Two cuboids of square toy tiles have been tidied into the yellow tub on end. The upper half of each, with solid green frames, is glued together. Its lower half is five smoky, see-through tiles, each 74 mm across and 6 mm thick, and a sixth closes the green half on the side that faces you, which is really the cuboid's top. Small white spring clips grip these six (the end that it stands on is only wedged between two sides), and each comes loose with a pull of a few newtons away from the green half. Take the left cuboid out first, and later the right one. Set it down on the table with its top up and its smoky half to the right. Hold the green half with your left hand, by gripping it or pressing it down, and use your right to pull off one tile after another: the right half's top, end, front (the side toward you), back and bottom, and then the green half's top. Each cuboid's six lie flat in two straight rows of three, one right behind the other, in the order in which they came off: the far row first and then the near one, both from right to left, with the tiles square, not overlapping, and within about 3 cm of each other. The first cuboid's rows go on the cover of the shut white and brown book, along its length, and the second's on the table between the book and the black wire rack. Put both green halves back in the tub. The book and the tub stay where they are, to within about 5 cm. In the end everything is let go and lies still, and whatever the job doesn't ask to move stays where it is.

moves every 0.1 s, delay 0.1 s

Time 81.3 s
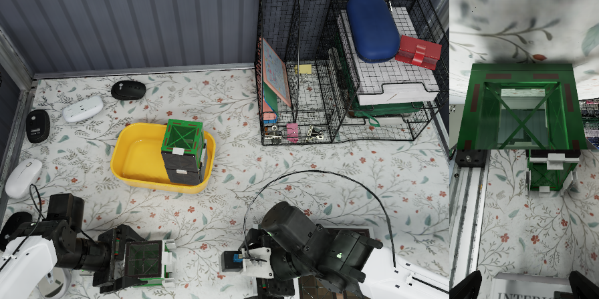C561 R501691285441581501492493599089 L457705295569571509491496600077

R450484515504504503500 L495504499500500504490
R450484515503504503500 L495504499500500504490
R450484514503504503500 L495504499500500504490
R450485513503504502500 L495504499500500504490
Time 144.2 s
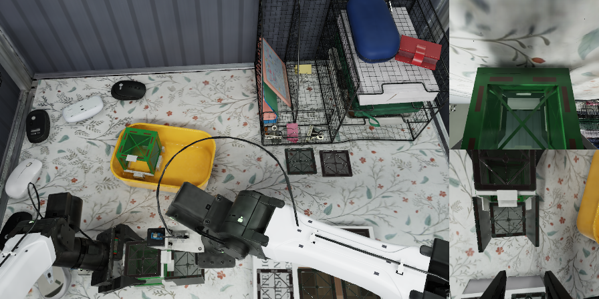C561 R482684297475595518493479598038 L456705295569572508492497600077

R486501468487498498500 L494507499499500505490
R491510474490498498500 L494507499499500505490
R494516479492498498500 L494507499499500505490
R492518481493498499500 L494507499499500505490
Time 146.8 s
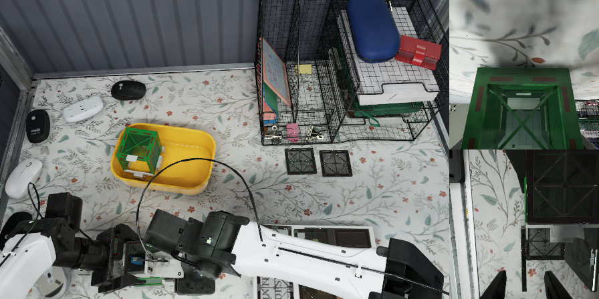C561 R475693284475597503491495599038 L456705295569572508492497600077

R498521500501499500500 L494507499499500505490
R500523499500499499500 L494507498499500505490
R500515499500499499462 L494507499499500505490
R498506500501500501462 L494507499499500505490
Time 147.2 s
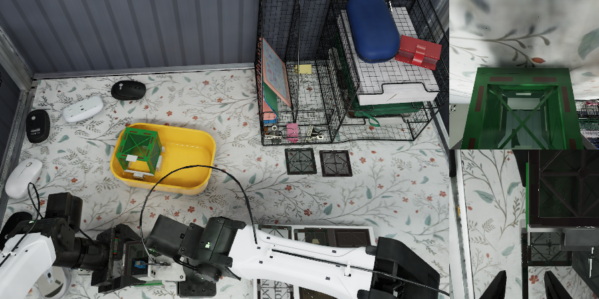C561 R476700284477597502491496599027 L456705295569572508492497600077

R497499501501500502484 L494507499499500505490
R497498500501500502495 L494507499499500505490
R497498500501500502495 L494507499499500505490
R497499500501500502495 L494507499499500505490
R504493503502499503495 L494507499499500505490
R511488505502499504495 L494507499499500505490
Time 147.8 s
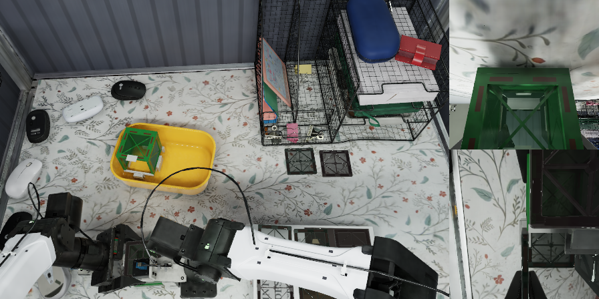C561 R476701284477597502490495599006 L456705295569572508492497600077

R519487507502499503495 L494507499499500505490
R527486507 L494507499499500505490
R537478507502498498495 L494507499499500505490
R548472507502498495495 L494507498499500506490
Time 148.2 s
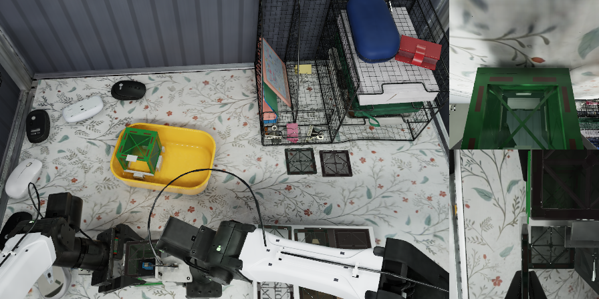C561 R477700284471596503490494599006 L457705296570571508492497600077

R553467513506499493495 L493507498499501506490
R555466518509500492495 L493507497499501506490
R542474517509501493495 L493507497499501506490
R536479520510500494495 L493507496499501506490
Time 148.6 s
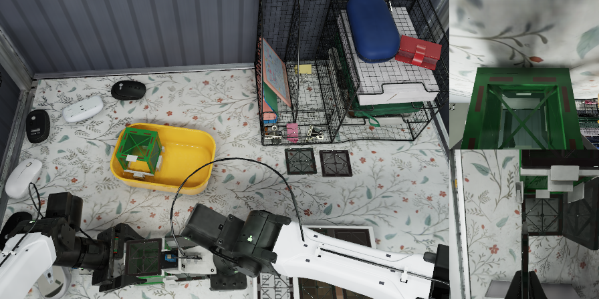C561 R489692288474596507490490599006 L457705296570571509491497600077

R537483523511500494495 L493507497499501506490
R538481529513501496495 L493507497499501506490
R536477533514501499495 L493507497499501506490
R530479535515500501495 L493507497499501506490
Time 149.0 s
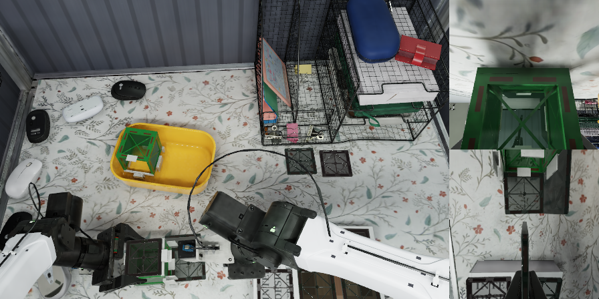C561 R498689295477596517491481598006 L457705296570571509491497600077

R526483537516500501495 L493507496499501506490
R523489538516500501495 L493507497499501506490
R522491540517500501495 L493507497499501506490
R520493541517500502495 L493507497499501506490
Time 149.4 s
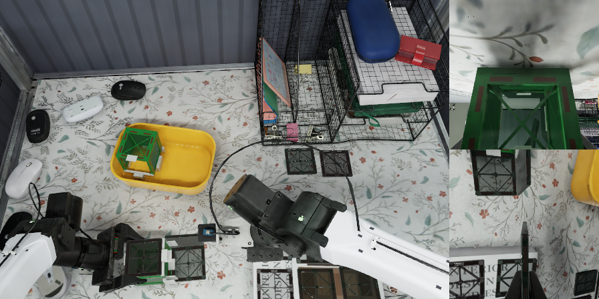C561 R506687305476593528492469595006 L457705296570571509491497600077

R519494542517500502495 L493507497499501506490
R518494544518499503495 L493507496499501506490
R518493546519499503495 L493507497499501506490
R517492547520499503495 L493507496499501506490
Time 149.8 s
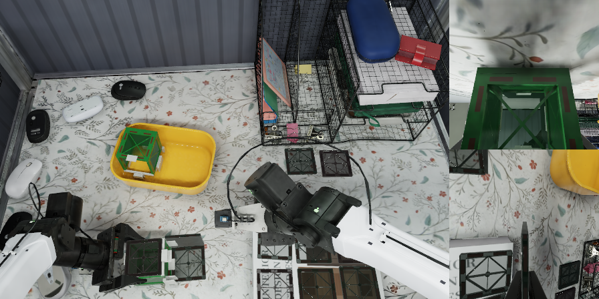C561 R512690316476589539493459591006 L457705296570571509491497600077

R515490548521499503495 L493507497499501506490
R513491549521499503495 L493507496499501506490
R513493549521499502495 L493507496499501506490
R511496550521500502495 L493507497499501506490
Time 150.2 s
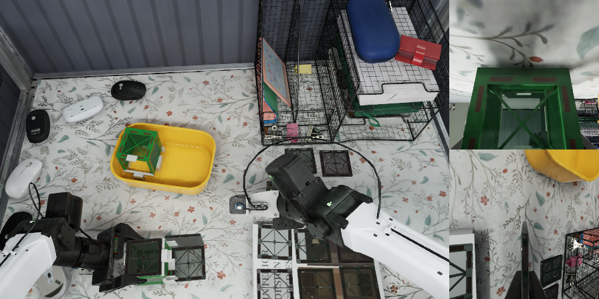C561 R518693328475582551494446584006 L457705296570571509491497600077

R509500550520500502495 L493507497499501506490
R507505550519500501495 L493507496499501506490
R506506550519500501495 L493507496499501506490
R503504548518500502495 L493507497499501506490
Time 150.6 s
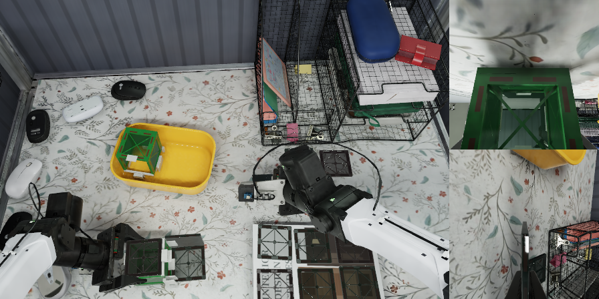C561 R522698340475574563494434575006 L457705296570571509491497600077

R502501544517500502495 L493507496499501506490
R500497538515500502495 L493507496499501506490
R499495532513500503495 L493507497499501506490
R499496527511500503495 L493507496499501506490
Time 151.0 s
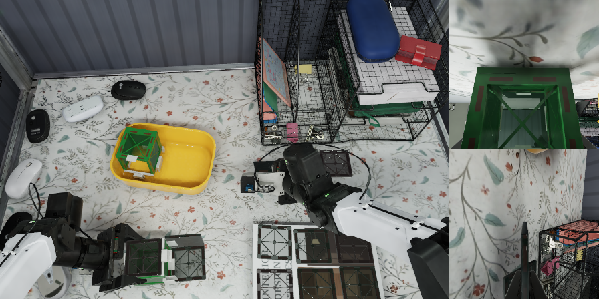C561 R523703350475567570494427568006 L457705296570571509491497600077

R500497522509500502495 L493507497499501506490
R501498519508500502495 L493507497499501506490
R501496516507501501495 L493507496499501506490
R502497514505501501495 L493507497499501506490
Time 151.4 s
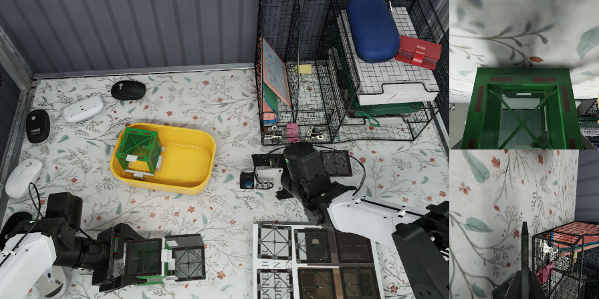C561 R522705354474562574495423563006 L457705296570571509491497600077

R503499512504501501495 L493507497499501506490
R504501511 L493507496499501506490
R504502509 L493507497499501506490
R504499508 L493507497499501506490
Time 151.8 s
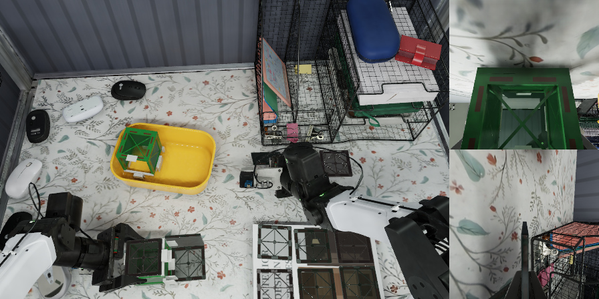C561 R522706356473560575495421562006 L457705296570571509491497600077

R503497508 L493507496499501506490
R503495508 L493507497499501506490
R503495508 L493507496499501506490
R504496507 L493507496499501506490
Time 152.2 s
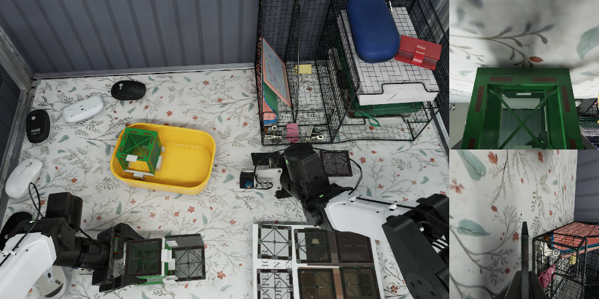C561 R522707356473560575496421561006 L457705296570571509491497600077

R504496507 L493507497499501506490
R503496506 L493507497499501506490
R501497505 L493507497499501506490
R499497503 L493507497499501506490
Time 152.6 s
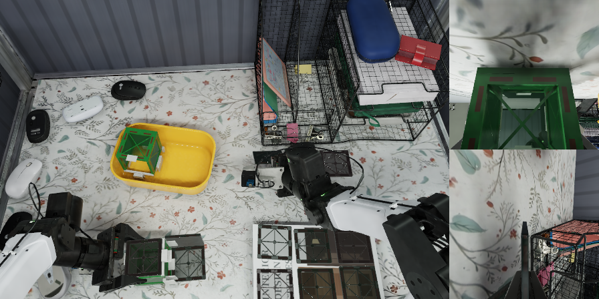C561 R523707357474559576496421561006 L457705296570571509491497600077

R499497503 L493507497499501506490
R499496503 L493507497499501506490
R499496503 L493507497499501506490
R499496503 L493507496499501506490
R499497502 L493507496499501506490
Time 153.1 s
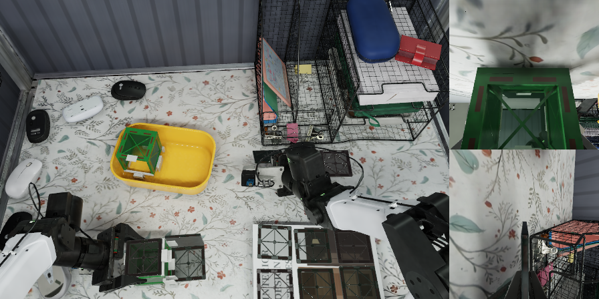C561 R523706358474559576496420560006 L457705296570571509491497600077

L493507497499501506490
L493507496499501506490
L493507496499501506490
R501501499499500499540 L493507497499501506490
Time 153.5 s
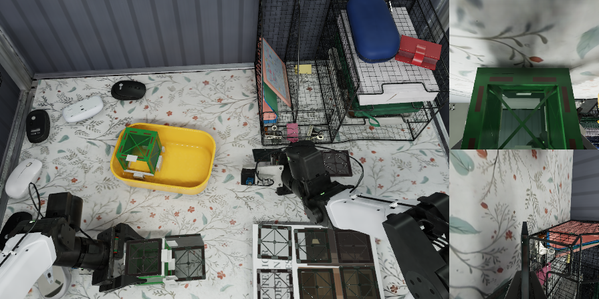C561 R523706358473559577496420560006 L457705296570571509491497600077

R501501499499500499540 L493507497499501506490
R501501499499500499540 L493507497499501506490
R501502499499500499524 L493507497499501506490
R501502498499500499517 L493507497499501506490
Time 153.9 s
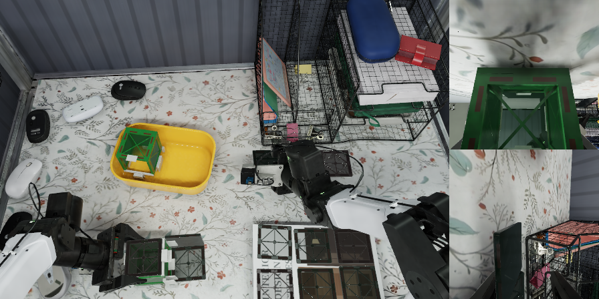C561 R523705358473558577496420560056 L457705296570571509491497600077

R501502498499500499506 L493507497499501506490
R501502499 L493507497499501506490
L493507497499501506490
L493507497499501506490
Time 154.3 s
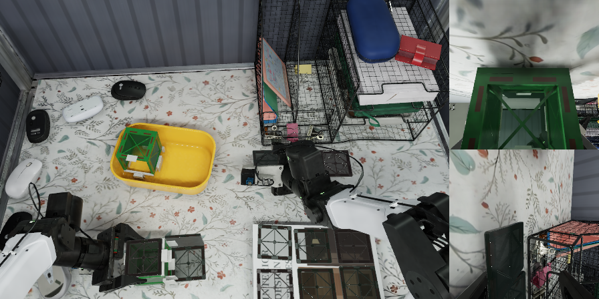C561 R523706358474559576496420560067 L457705296570571509491497600077

R499497491499501500500 L493507497499501506490
R498494481 L493507497499501506490
R500493472497501501500 L493507497499501506490
R500491464495501501500 L493507497499501506490
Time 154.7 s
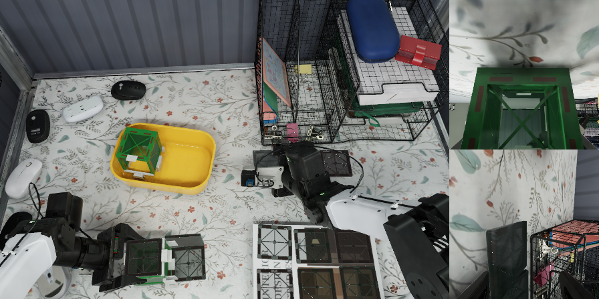C561 R523706356474560576495421561067 L457705296570571509491497600077

R491480468494501502500 L493507497499501506490
R482472473493501503500 L493507497499501506490
R476475472489501502495 L493507497499501506490
R474479471486502501495 L493507497499501506490
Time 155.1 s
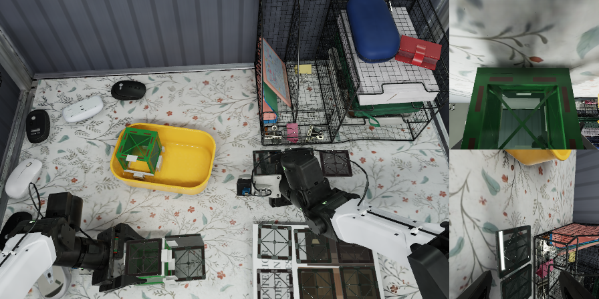C561 R519699348472563572495424565067 L457705296570571509491497600077

R475488467482502500493 L493507497499501506490
R478496462480502498500 L493507496499501506490
R480501461479502496495 L493507497499501506490
R480505461478501495500 L493507497499501506490
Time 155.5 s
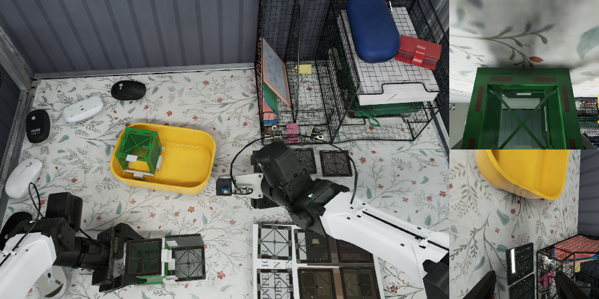C561 R508692340470571563496433574059 L457705296570571509491497600077

R480506463478501495495 L493507497499501506490
R480508463477501495500 L493507497499501506490
R480507462478501495494 L493507497499501506490
R479504461478500496500 L493507497499501506490
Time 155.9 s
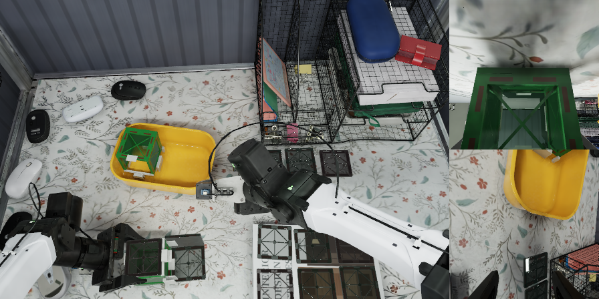C561 R501690334471580553494444582054 L457705296570571509491497600077

R479502462479500496494 L493507497499501506490
R479502463479500496500 L493507497499501506490
R479501462479500495494 L493507497499501506490
R478501460478500495500 L493507496499501506490
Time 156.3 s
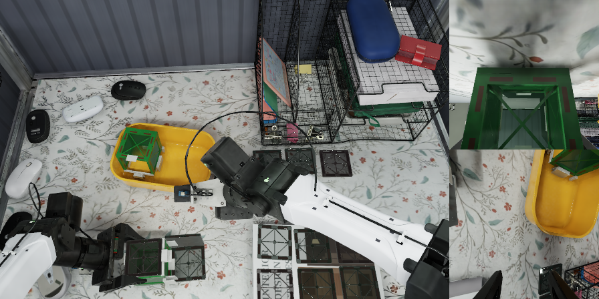C561 R490687325472588537492459591046 L457705296570571509491497600077

R478500458477500495494 L493507497499501506490
R478500457477500495500 L493507496499501506490
R478501457477500495495 L493507497499501506490
R480502459479500496500 L493507497499501506490
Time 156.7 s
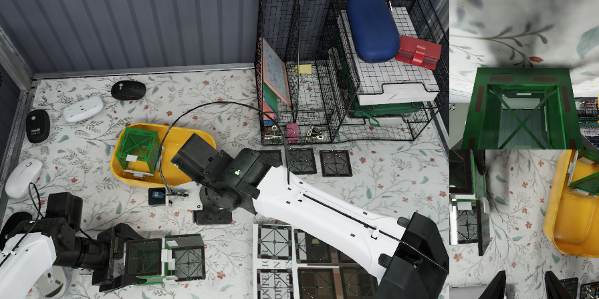C561 R480683317472593522491475596039 L457705296570571509491497600077

R488504466482500496500 L493507497499501506490
R494514472486500496500 L493507496499501506490
R497520478489500496500 L493507497499501506490
R496523482492500497500 L493507497499501506490
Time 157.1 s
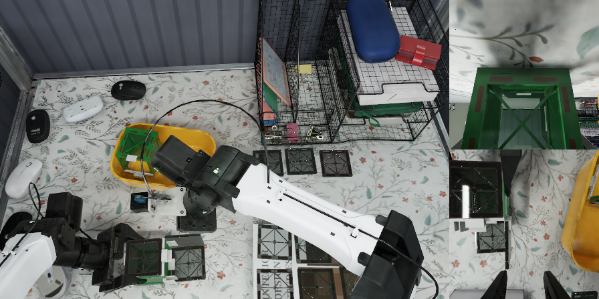C561 R475682310472596510491487599037 L457705296570571509491497600077

R495524483493500497500 L493507496499501506490
R497524485494500497500 L493507497499501506490
R499522487495500497500 L493507496499501506490
R501522488495499497500 L493507496499501506490
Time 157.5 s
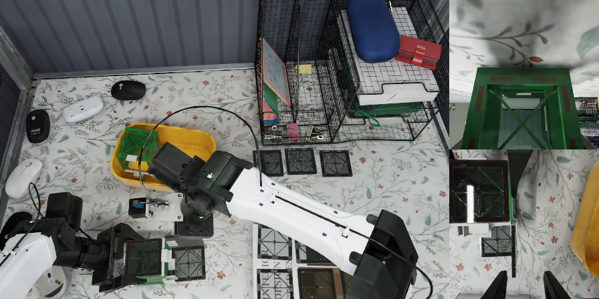C561 R474686308473596507491490599037 L457705296570571509491497600077

R501521488495499497500 L493507497499501506490
R501520488495499498500 L493507497499501506490
R501519489496499498500 L493507497499501506490
R500516489496499498500 L493507496499501506490
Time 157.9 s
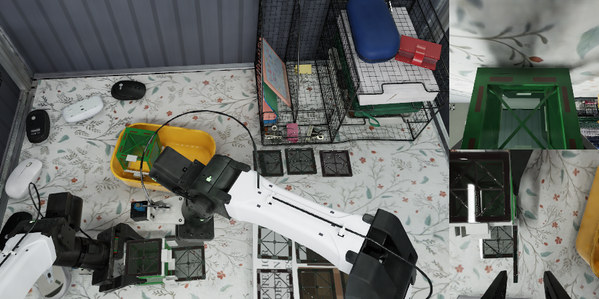C561 R474689307474596506491491599037 L457705296570571509491497600077

R499512490496499498500 L493507497499501506490
R499510490497499498500 L493507497499501506490
R500510490497499498500 L493507497499501506490
R500510490496499498500 L493507496499501506490
R500510491496499498500 L494507496499501506490
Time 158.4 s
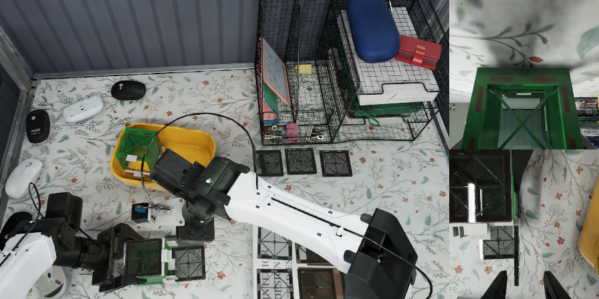C561 R474690307475597506491492599037 L457705296570571509491497600077

R500510491497500498500 L493507497499501506490
R501508493497500498500 L493507497499501506490
R501504496 L493507497499501506490
L493507497499501506490
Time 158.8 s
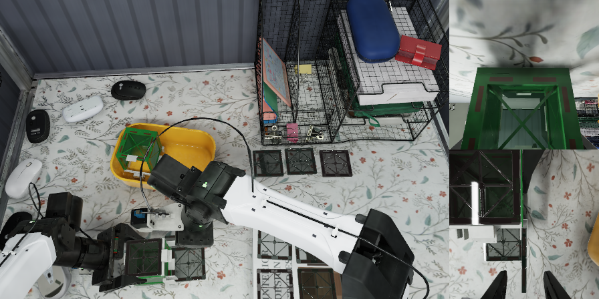C561 R474693305476597503490494599037 L457705296570571509491497600077

L493507497499501506490
R501499501 L493507497499501506490
R501499501 L493507497499501506490
R501499501 L493507497499501506490
L493507497499501506490
L493507497499501506490
L493507497499501506490
L493507496499501506490
L493507497499501506490
L493507497499501506490
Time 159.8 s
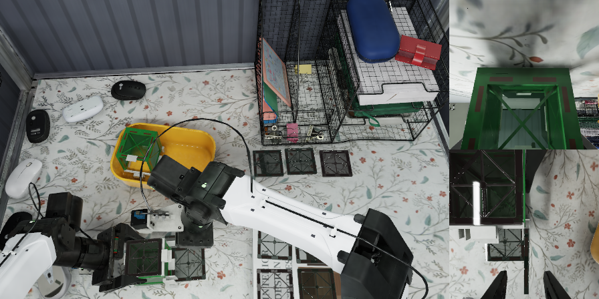C561 R474693304477597502490495599037 L457705296570571509491497600077

R497505503502500502500 L493507497499501506490
R495512505502500503500 L493507496499501506490
R497520503502500502500 L493507496499501506490
R501524501501500500500 L493507497499501506490
R500517501501499500463 L493507497499501506490
R498509502501500501463 L493507496499501506490
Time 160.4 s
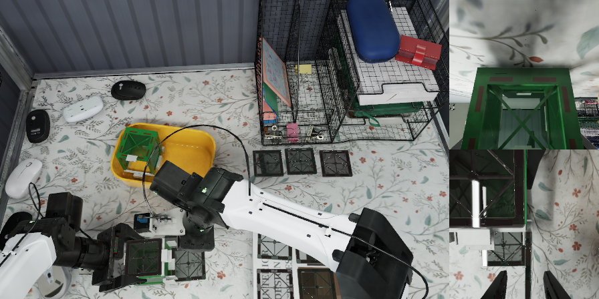C561 R474698304477597502490496599026 L457705296570571509491497600077

R497504503501500502485 L493507497499501506490
R498504501501499501495 L494507497499501506490
R498504501501499501495 L493507497499501506490
R498504501501499501495 L493507497499501506490
R506498505502499502495 L493507497499501506490
R514492508503498504495 L494507497499501506490
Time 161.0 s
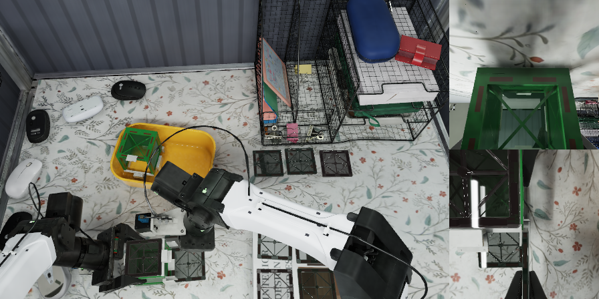C561 R475699305477597502490495599006 L457705296570571508491497600077

R521491507503498503495 L494507497499501506490
R528489508503498501495 L494507497499501506490
R539481507503500496495 L494507497499501506490
R551474506503502492495 L494507497499501506490
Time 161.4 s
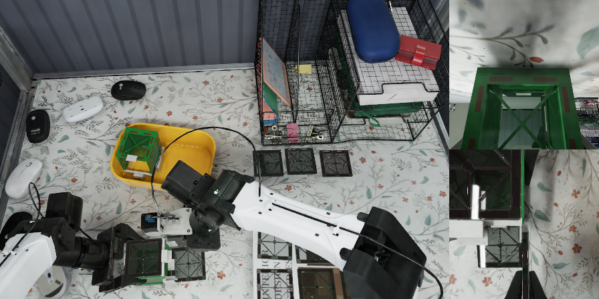C561 R476699305470595501488495599006 L457705296570571508491497600077

R548475505503503491495 L493507497499501506490
R552471509506510489495 L493507497499501506490
R550469511508515488495 L493507497499501506490
R538474508507514490495 L493507497499500506490
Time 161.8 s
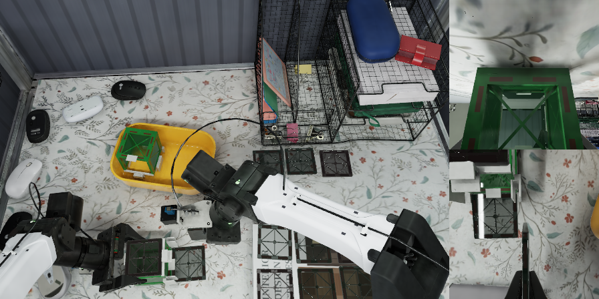C561 R488695308477597505493493600006 L457705296570571508491497600077

R539473508509517490495 L493507497499500506490
R542473510510521490495 L493507497499501506490
R546474513512524490495 L493507497499501506490
R547475514513526490495 L493507497499501506490
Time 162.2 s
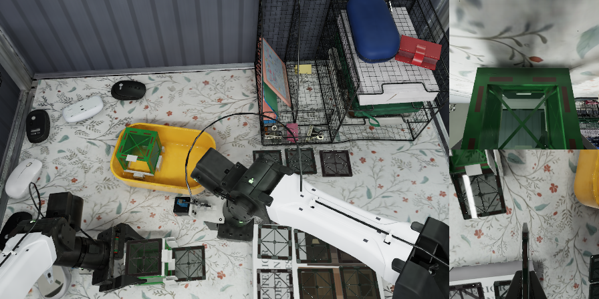C561 R497690311487598515507486599006 L457705296570571508491497600077

R546480515514526489495 L493507497499501506490
R545485515514526489495 L493507497499500506490
R545490516514526490495 L493507497499500506490
R545492516514526490495 L493507497499501506490
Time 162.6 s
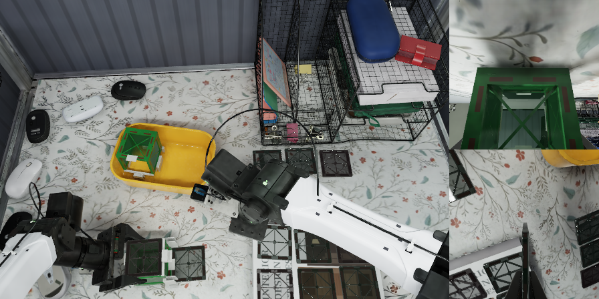C561 R508688315501597526526475593006 L457705296570571508491497600077

R545493517514526491495 L493507497499501506490
R543494518515526491495 L493507497499501506490
R545494518516526491495 L493507497499501506490
R546493519517526490495 L493507497499500506490
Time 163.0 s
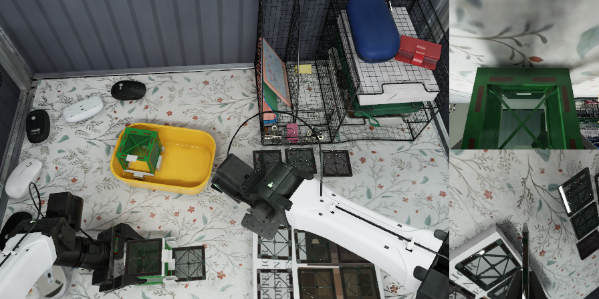C561 R519692319518593532544463582006 L457705296570571508491497600077

R547493520518526490495 L493507497499500506490
R547493521518526490495 L493507497499501506490
R547495520518526489495 L493507497499501506490
R546496520518526489495 L493507497499501506490
